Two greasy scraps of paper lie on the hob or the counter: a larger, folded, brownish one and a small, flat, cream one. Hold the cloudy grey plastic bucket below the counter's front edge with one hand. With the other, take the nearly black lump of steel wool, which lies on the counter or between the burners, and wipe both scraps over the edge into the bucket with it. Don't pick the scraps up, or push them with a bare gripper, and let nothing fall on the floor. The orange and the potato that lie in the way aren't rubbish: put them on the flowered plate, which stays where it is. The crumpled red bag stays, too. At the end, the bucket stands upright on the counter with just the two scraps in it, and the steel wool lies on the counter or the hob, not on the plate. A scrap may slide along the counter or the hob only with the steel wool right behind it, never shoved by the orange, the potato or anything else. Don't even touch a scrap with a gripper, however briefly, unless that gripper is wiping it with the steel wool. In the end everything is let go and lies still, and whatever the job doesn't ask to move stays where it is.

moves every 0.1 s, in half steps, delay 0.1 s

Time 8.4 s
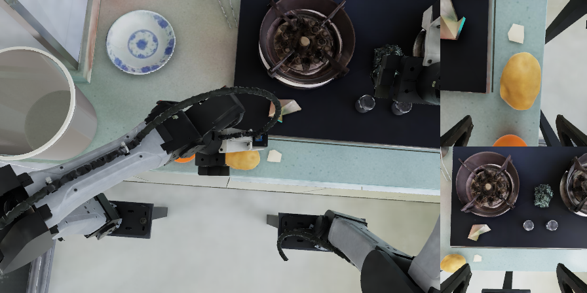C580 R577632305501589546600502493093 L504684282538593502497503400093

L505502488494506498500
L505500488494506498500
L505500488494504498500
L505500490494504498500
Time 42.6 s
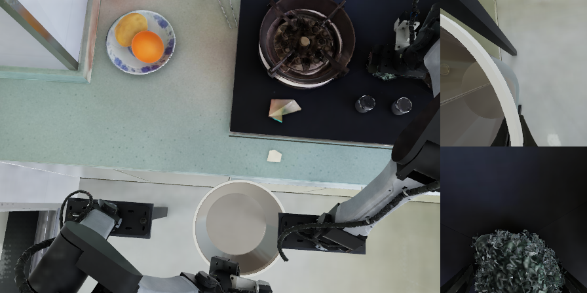C580 R607700339503596527599501487087 L510716211540591511485518403011

L508506501494504500490
L504506496494504500490
L504506496
L502506496
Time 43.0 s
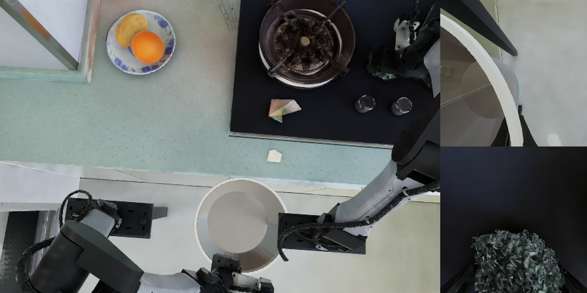C580 R607700339503596527599501487087 L511716212540591511485518403011

L502506496
L500506496
L498506496
L496508498
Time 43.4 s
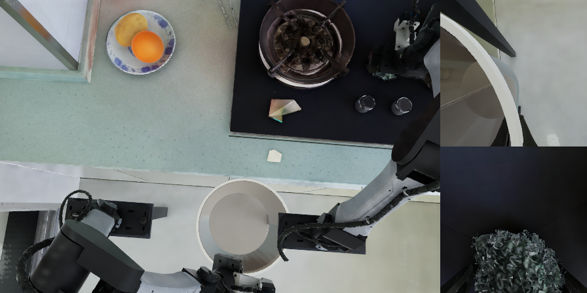C580 R607700339503596527599501487087 L512716211541591508484516403011

L494508500
L494506502
L492506505
L494504504
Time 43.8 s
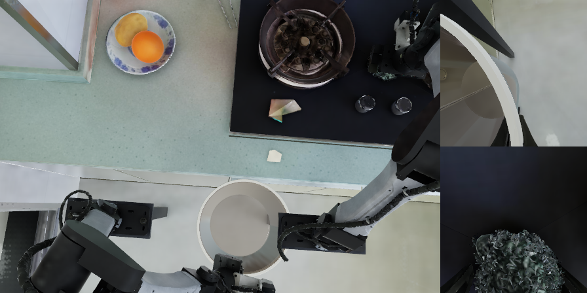C580 R607700339503596527599501487087 L512717211541591507483515403011

L494504504
L496502502
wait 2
R500500500500500500495
R500500500500500500495
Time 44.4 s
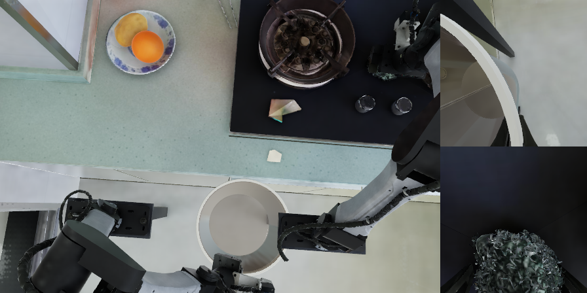C580 R607700339503596527599501487086 L511717211541591507483515403011

R500500500500500500492
R500500500500500500492
R500500500500500500492
R500500500500500500492
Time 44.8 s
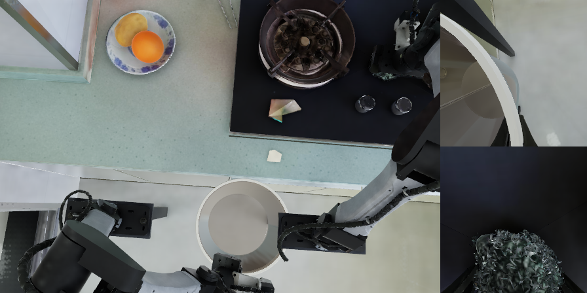C580 R607700339503596527599501487075 L511717211540591508483515403011

R500500500500500500492
R500500500500500500492
R500500500500500500492
R500500500500500500492
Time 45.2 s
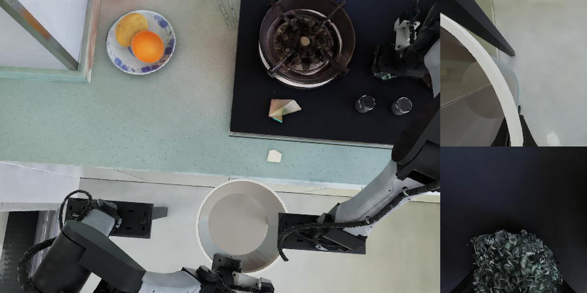C580 R607700339503596527599501487063 L511717211540591508483516403011

R500500500500500500492
R500500500500500500492
R500500500500500500492
R500500500500500500492
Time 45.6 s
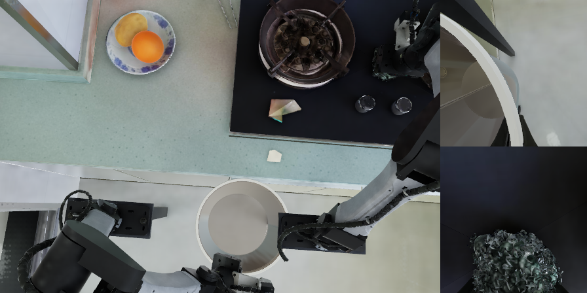C580 R607700339503596527599501487054 L511717211540591508483516403011

R500500500500500500492
R500500500500500500495
R500500500500500500495
R500480500500504500506
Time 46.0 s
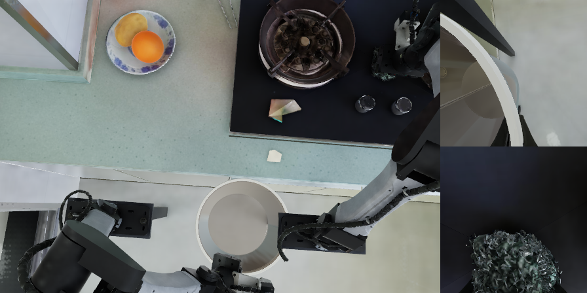C580 R607700339503596527599501487054 L511717211540591508483516403011

R500462498500508500500
R485432485498516500500
R472410470498524500500
R454422449498524498500
